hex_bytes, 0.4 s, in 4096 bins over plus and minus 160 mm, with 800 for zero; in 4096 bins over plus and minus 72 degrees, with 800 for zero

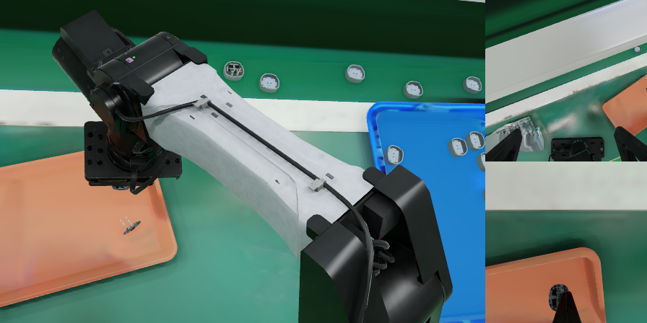R 35 668 228, 1 100 0, 99 -1 10, 1. L -293 403 272, 13 88 45, 97 -1 -26, 94. Camera 705, 24 90 35, 97 -26 0

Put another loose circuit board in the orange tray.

80B80B7FD7FE807802FFF800800800800800800000
